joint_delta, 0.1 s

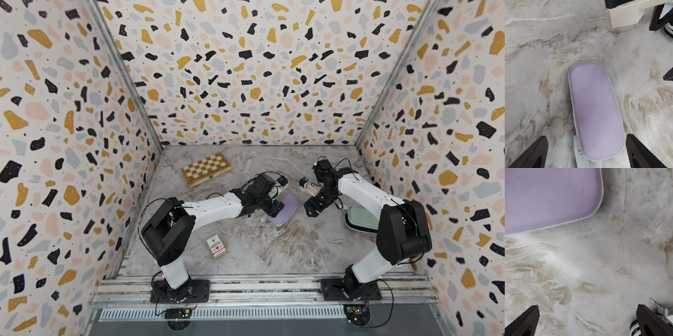R joints 15 93 66 -58 -3 -23, 286 -219 96, 8 7 -99, 62 -78 -1, 88. L joints -49 99 65 -12 3 2, 301 -50 128, 42 -56 -71, -78 -62 3, 71. Camera -145 62 870, 64 -2 -77, -1 -100 1

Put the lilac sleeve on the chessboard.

R496431461537488634497 L469652729228440417518
